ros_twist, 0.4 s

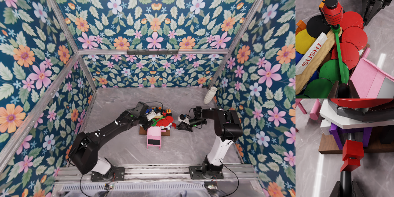R 293 -182 31, -5 82 -57, 98 -7 -17, 15. L 276 27 156, 29 -57 -77, -90 -44 0, 14. Camera -119 62 883, 64 -1 -77, -1 -100 0

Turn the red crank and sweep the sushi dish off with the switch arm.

right_twist: {linear: {x: -0.037, y: 0.001, z: -0.044}, angular: {x: 0.00, y: -0.04, z: 0.00}}
right_gripper: {position: 0.009}
left_twist: {linear: {x: 0.000, y: 0.000, z: 0.000}, angular: {x: 0.00, y: 0.00, z: 0.00}}
left_gripper: {position: 0.007}
